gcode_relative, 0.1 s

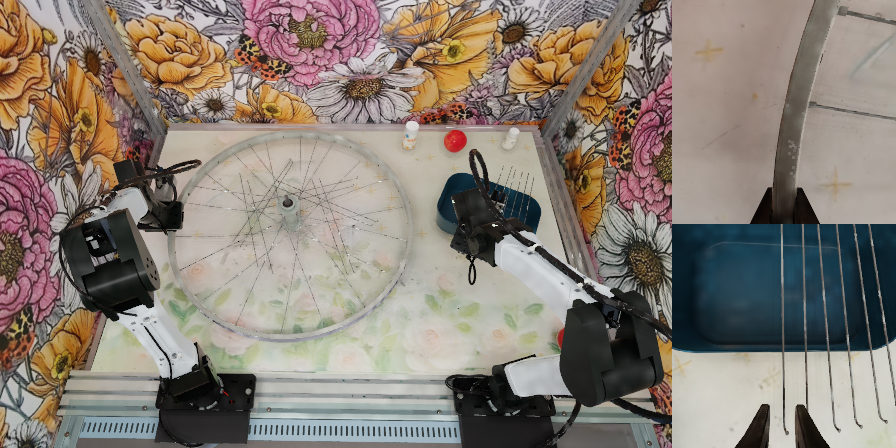R 317 -280 103, 45 -28 -85, -45 -89 6, 18. L 394 450 46, 37 0 -93, 2 -100 1, 13. Camera -124 29 928, 51 1 -86, 2 -100 -1

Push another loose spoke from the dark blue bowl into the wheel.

T1 G91 G1 X-0.9 Y-2.6 Z-3.9 A0.0 B0.0 C0.0 S18.4
T2 G91 G1 X-10.7 Y-1.5 Z0.8 A0.0 B0.1 C1.9 S8.3
